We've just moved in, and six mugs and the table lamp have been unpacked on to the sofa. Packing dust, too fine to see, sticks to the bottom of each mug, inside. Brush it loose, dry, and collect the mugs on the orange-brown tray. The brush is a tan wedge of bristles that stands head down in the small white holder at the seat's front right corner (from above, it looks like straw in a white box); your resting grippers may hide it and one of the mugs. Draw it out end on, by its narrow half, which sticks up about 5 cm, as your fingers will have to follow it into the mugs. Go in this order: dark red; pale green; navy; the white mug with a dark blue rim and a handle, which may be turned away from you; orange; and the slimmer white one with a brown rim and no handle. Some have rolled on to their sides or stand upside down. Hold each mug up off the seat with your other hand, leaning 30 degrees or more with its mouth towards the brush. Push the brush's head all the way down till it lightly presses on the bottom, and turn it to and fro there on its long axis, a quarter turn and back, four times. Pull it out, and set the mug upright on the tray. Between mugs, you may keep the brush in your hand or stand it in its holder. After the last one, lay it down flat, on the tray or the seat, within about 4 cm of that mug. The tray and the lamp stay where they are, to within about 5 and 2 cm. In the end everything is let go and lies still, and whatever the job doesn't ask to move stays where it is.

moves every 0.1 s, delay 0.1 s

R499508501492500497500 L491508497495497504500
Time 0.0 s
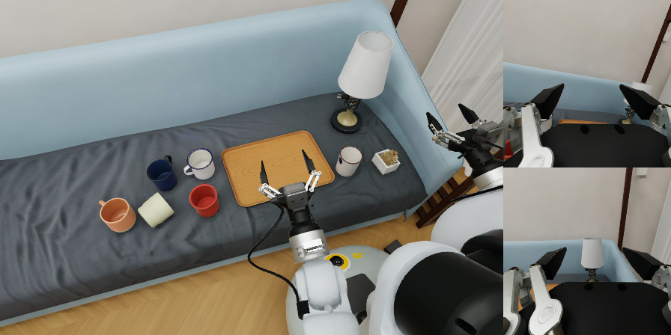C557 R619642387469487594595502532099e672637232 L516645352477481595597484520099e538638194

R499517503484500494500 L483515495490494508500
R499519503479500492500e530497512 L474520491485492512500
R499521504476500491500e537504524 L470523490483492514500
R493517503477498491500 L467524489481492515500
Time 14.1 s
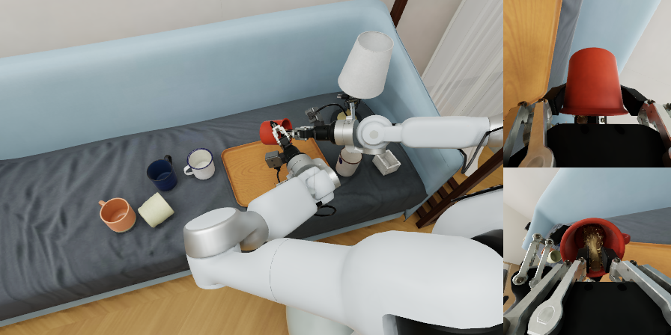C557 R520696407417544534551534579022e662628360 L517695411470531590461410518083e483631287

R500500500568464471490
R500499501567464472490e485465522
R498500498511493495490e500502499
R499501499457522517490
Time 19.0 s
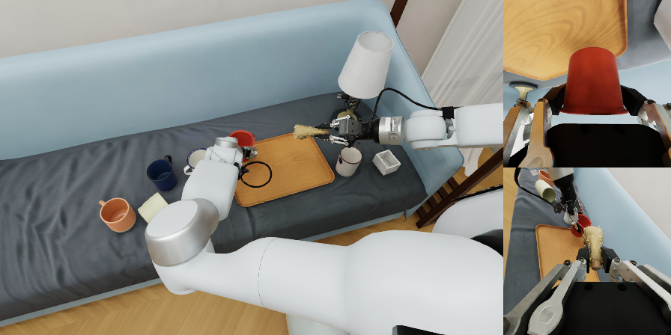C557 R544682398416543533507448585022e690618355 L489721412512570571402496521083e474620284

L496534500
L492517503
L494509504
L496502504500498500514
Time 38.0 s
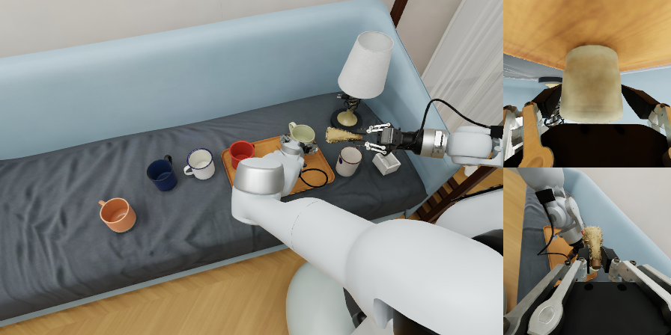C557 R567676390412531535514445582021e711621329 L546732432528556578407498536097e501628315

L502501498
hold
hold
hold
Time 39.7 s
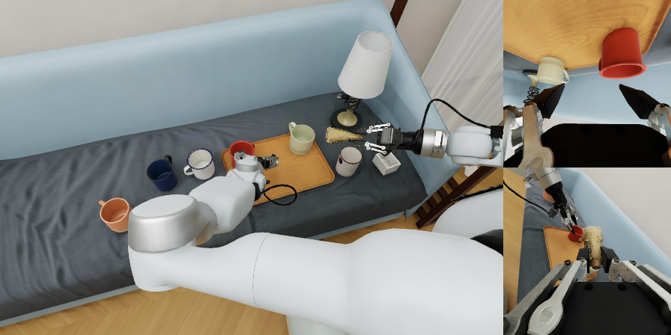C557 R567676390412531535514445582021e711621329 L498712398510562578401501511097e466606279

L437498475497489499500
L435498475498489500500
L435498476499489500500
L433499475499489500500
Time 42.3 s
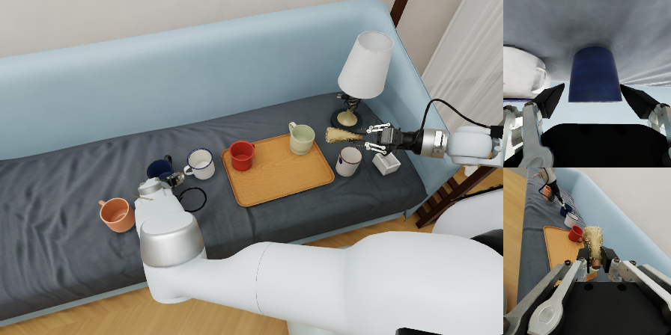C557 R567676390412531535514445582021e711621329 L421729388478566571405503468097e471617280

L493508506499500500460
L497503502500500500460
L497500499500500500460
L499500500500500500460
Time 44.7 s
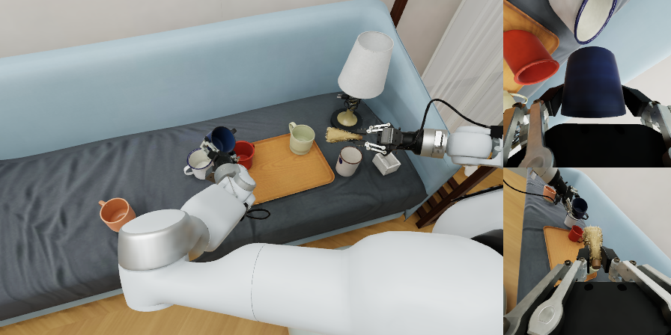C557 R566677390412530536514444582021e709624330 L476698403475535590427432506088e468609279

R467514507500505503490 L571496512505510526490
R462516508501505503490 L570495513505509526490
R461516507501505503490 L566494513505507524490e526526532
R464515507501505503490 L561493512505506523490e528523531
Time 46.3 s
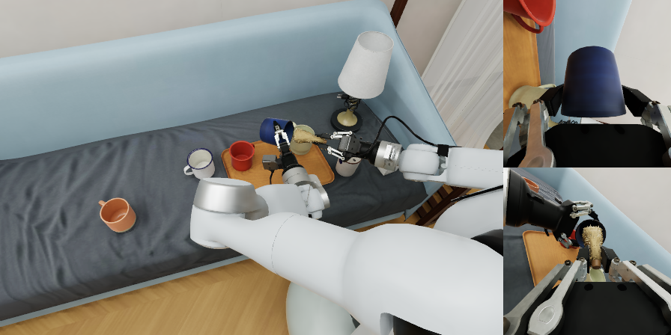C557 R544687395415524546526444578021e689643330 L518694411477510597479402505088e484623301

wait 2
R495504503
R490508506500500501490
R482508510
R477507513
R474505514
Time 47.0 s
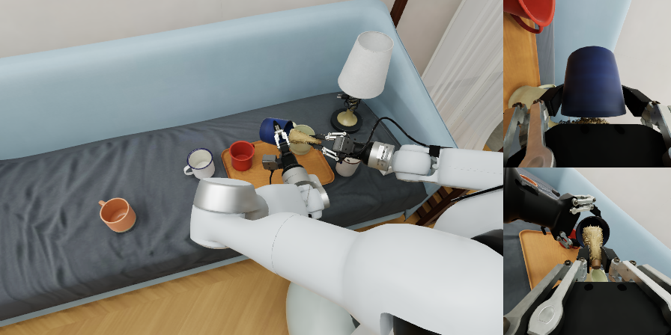C557 R540690398415524546527444578021e684645331 L518694411477510597479402505088e484623301

R474505514
R474505514
R474505514
R475505513
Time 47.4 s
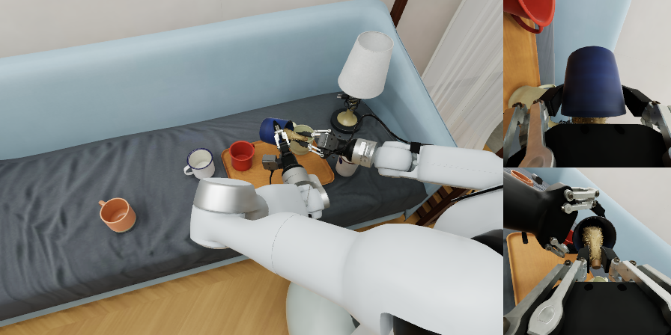C557 R529693404415524546527444578021e673648335 L518694411477510597479402505088e484623301

R477505512
R481504510
R485502508
R492500505
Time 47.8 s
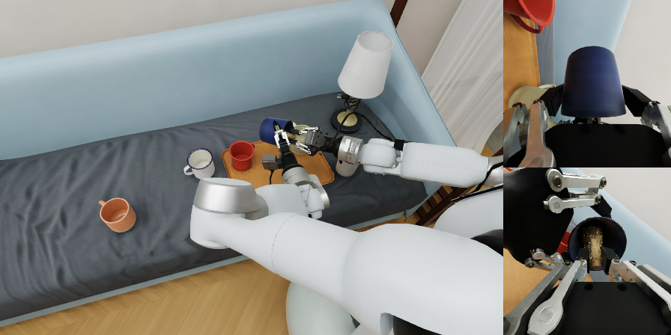C557 R521695407415524546527444578021e665650337 L518694411477510597479402505088e484623301

R497499502
hold
R499498501
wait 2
R499499501
R498500501
R498500501
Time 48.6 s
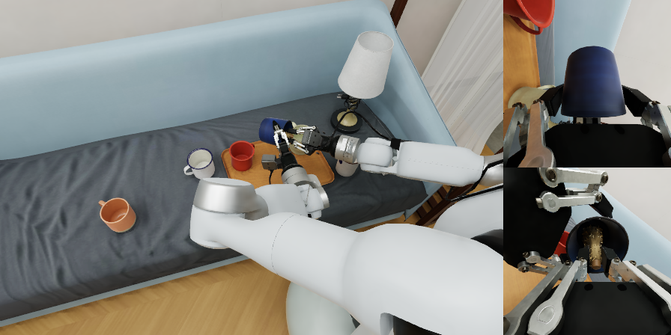C557 R521695408415524546527444578021e663650338 L517694411477509597479402504088e484623301

R498499501
L502499500
L502499500
L503500500
L503500500
L503500500
L503500500
R500500501472508515490 L503500500
R500500500443516531490 L503500500
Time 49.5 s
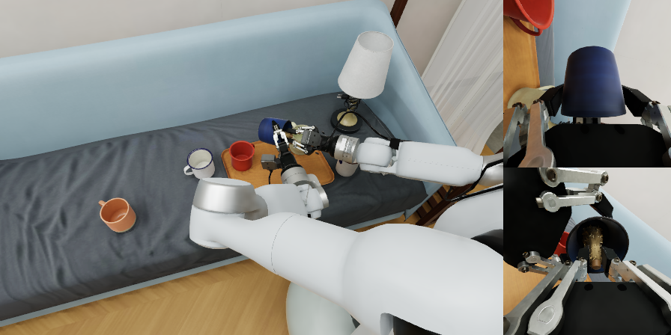C557 R520695408415525546534459585021e661652334 L517694411476510597479402505088e484623301

R501500499433520537490 L504500500
R500501497432520537490 L504500500
R500500497433519537490 L504500500
R499500497432519538490 L504500500
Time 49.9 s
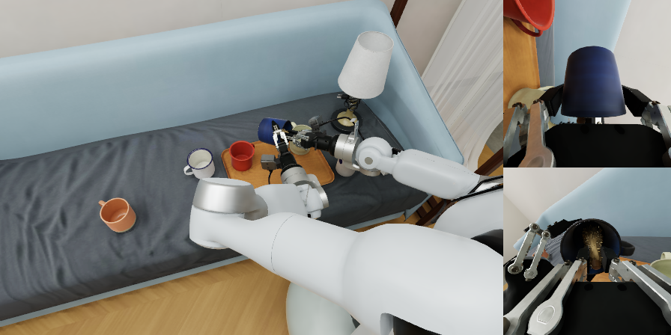C557 R520695408415525545550564558021e656659322 L517694411476510597479402505088e484623301

R500500498489504507490 L504500500
R500500499546488476490e524487531 L503500500
R500500498567480463490e535477552 L503500500
R500500499568479462490 L503500500
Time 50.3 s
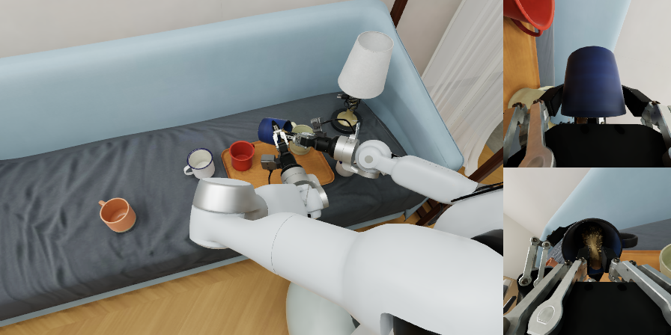C557 R520695408415524547553548570021e655659320 L517694411476510597479402505088e484623301

R500500499567480463490 L503500500
R500501499567480463490 L503500500
R500500499510496494490 L503500500
R500501499453512525490 L503500500
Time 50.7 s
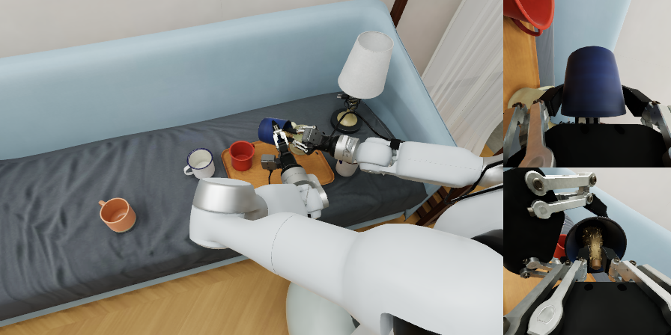C557 R520695408414524546534460585021e661652334 L517694411476510597479402505088e484623301

R500501498433519536490e483529452 L503500500
R499502497432520537490e477528449 L503500500
R499500497432520538490 L503500500
R499500496433519537490 L503500500
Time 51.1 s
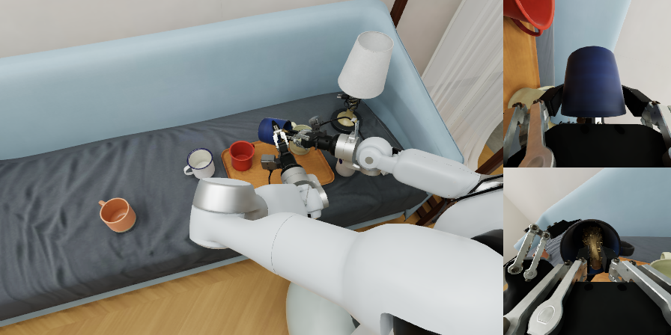C557 R520695408415525546550564558021e657659323 L517694411476510597479402505088e484623301

R499499497489503507490 L503500500
R499499498546488476490 L503500500
R500500498567480463490e533478550 L503500500
R500499498567480463490e528474552 L503500500
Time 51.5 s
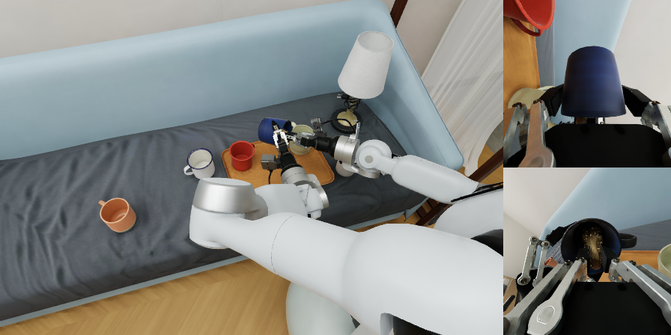C557 R520696408415524547553535577021e657658323 L517694411476510597479402505088e484623301

R500500499567480463490 L503500500
R500500499567480462490 L503500500
R500501499511496493490 L503500500
R500501498454512525490 L503500500
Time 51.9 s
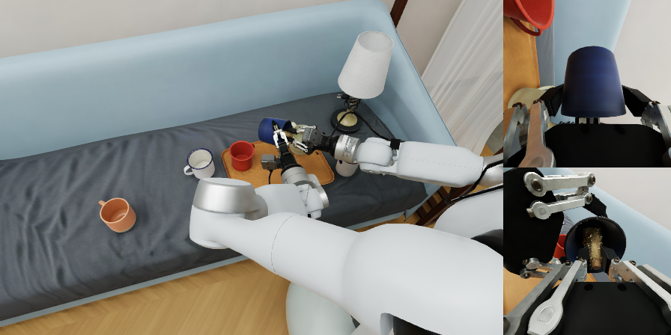C557 R521695408415524546534459585021e662652334 L517694411476510597479402505088e484623301

R500501498433519537490e483530452 L503500500
R499500498432519537490e477528449 L503500500
R500500498432520538490 L503500500
R499499497432520538490 L503500500
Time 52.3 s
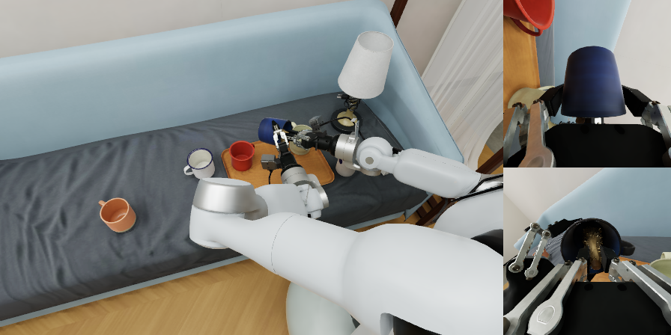C557 R521695408414525545550564559021e657658323 L517694411476510597479402505088e484623301

R499500497489504507490 L503500500
R499499498546487476490e523487532 L503500500
R500500498567480463490e533477552 L503500500
R501500499568480462490 L503500500
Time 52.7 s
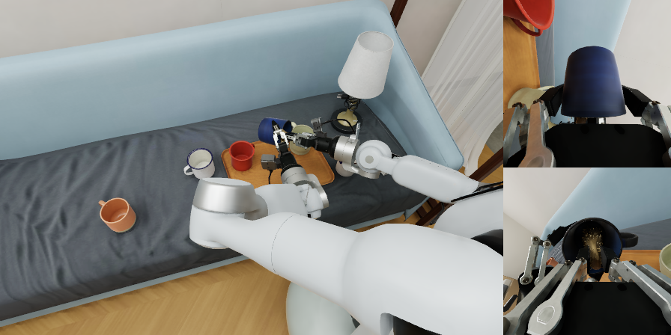C557 R521695408415524547553535578021e657658323 L517694411476510597479402505088e484623301

R500500499567480463490 L503500500
R500500499567480463490 L503500500
R500501499510496494490 L502500500
R500502498453512524490 L502500500
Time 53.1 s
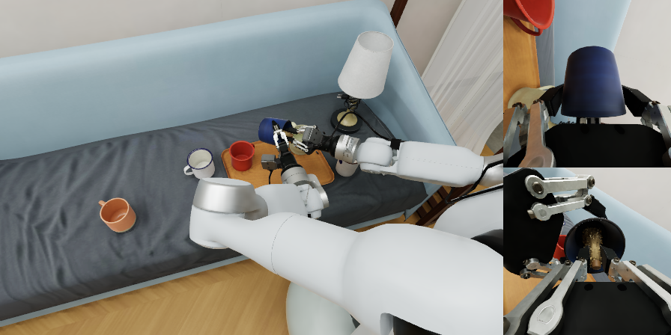C557 R521695408414524546534460585021e662652334 L517694411476510597479402505088e484623301

R500501498433519536490 L503500500
R499501497433519537490e477529449 L503500500
R499501497433520537490e472526448 L503500500
R500501497431520538490 L503500500
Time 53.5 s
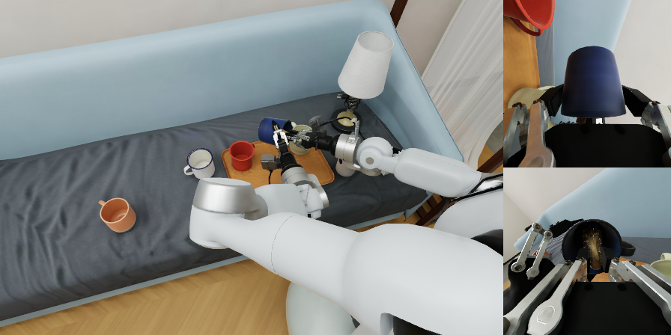C557 R521695408415525546550564559021e658658324 L517694411476510597479402505088e484623301

R499500497489503507490 L503500500
R500499499546487476490 L503500500
R500500499567481463490 L503500500
R500500500568480463490 L503500500
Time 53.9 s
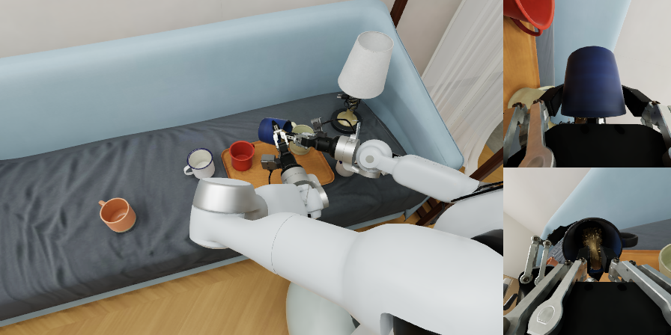C557 R521695408415524547553534578021e657658323 L517694411476510597479402505088e484623301

R500500498567480463490 L503500500
R501500499567480462490 L503500500
R500500499539488478490 L503500500
R499500499510496494490 L502500500
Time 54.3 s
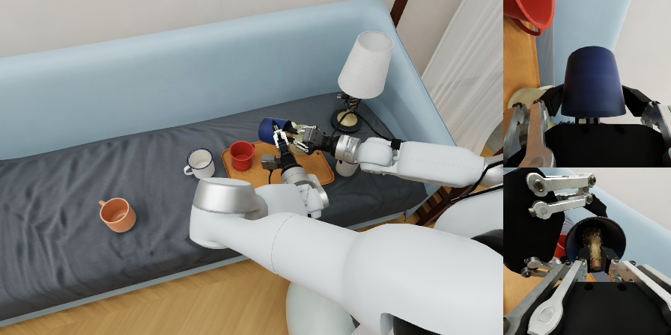C557 R521694408415524546527444578020e663650338 L517694411476510597479402505088e484623301

hold
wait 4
L502500500
R514497491
R529493483
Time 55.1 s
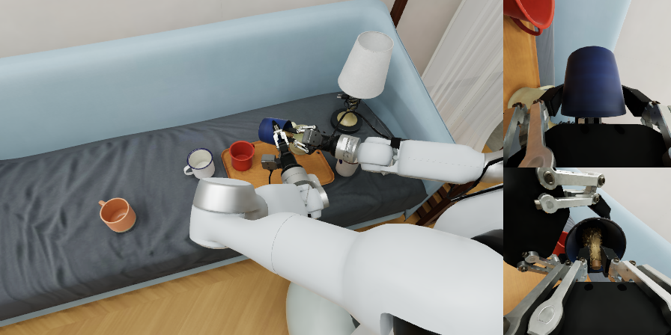C557 R521694407414523546527444578020e666648339 L518694411477509597479402504088e484623301

R544492476
R550491473 L495502500e500493506
R549489473 L495501500e500493508
R546490474 L498498501
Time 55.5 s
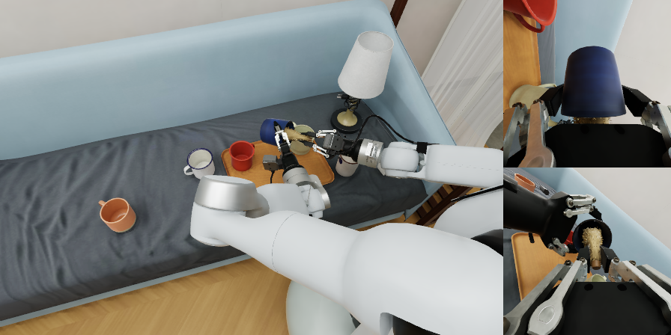C557 R539689398414523546527444578020e683644334 L518695411477510597479402505088e484622302

R541489476 L497503504497497488490
R538489477e537484480 L497510507494495476490
R538486477e537481479 L498512510493491467490
R541486476 L497513512493487462490
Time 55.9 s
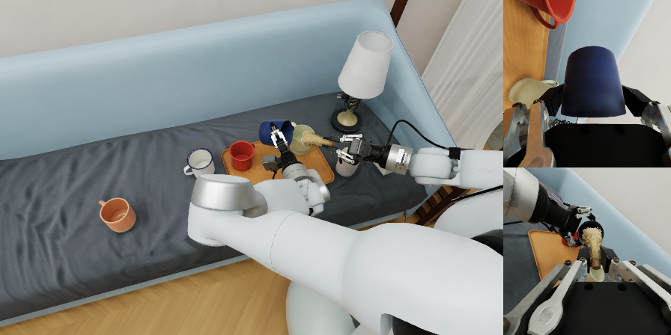C557 R554684390414523546527444578020e699636328 L517698413475524594451413509088e483622301

R536488479 L498516512493484460490
R529491482500501499490 L498518511492482460490
R516496489 L498520512492479462490
R506500495 L497520513493476463490
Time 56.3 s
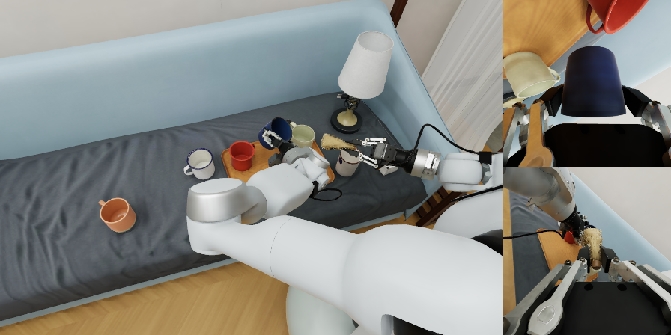C557 R565680383415524547527444578020e708629323 L516706417473549583411454498088e484625299

R502501499 L499526512493475466490
R502501499 L499531511493475468490
R502501499 L499539507496484481490
R502502500 L499544503499493493490
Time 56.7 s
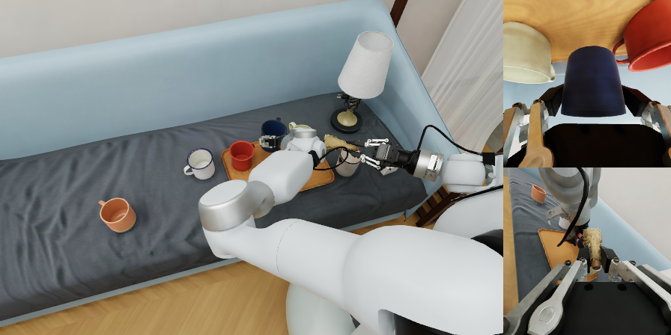C557 R565680383415524547527444578020e709629323 L515716423474566571404492472088e490631301

L501544496498497498490
L502535495
L502520499
L503513499
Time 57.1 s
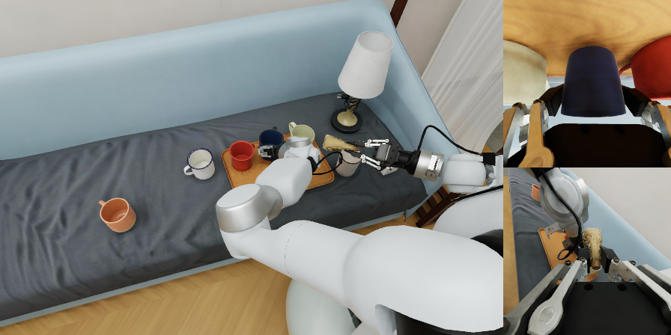C557 R565680383415524547527444578020e709629323 L515730422473567569405493469088e496636302

L503506499500500500514
L504503500500500500511
L504502500499500499510
L504503499
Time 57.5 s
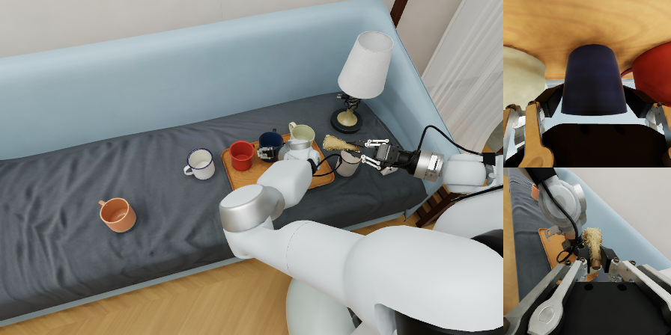C557 R565680383415524547527444578020e709629323 L515731422473567569405493469097e497637302

L503502499e501502499
L503502499e501502498
L503502498
L502503498
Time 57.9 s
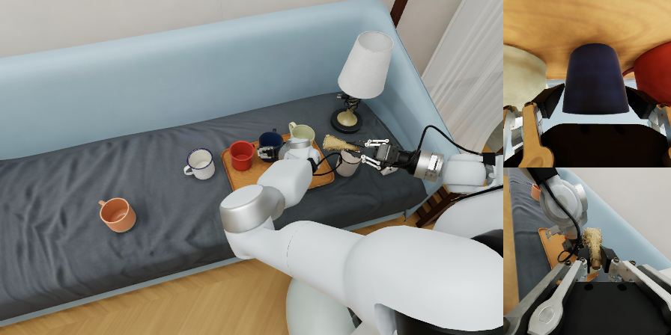C557 R565680383415524547527444578020e709629323 L516731422473567569405493469098e498637302

hold
hold
hold
L505488487
L509475475
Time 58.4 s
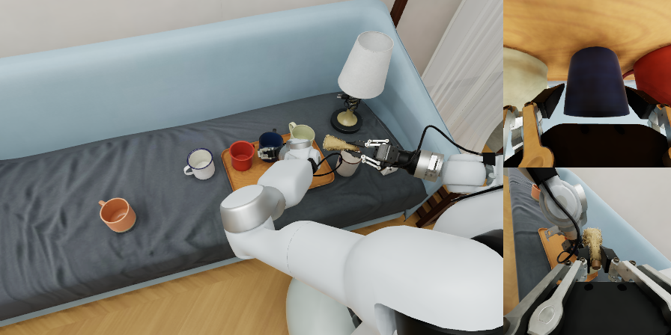C557 R565680383415524547527444578020e709629323 L516730420472568568405493469098e495637300

L507466465500496498500
L501462460500492497500
L478468465500486496500
L458476472500481495500
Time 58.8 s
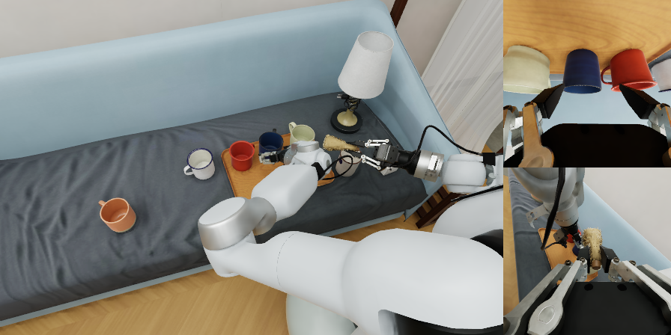C557 R565680383415524547527444578020e709629323 L514717405466569564409495458098e487634292

L442482477501477496500
L440485479501477497500
L440488480501477497500
L438487481502477498500e495501485
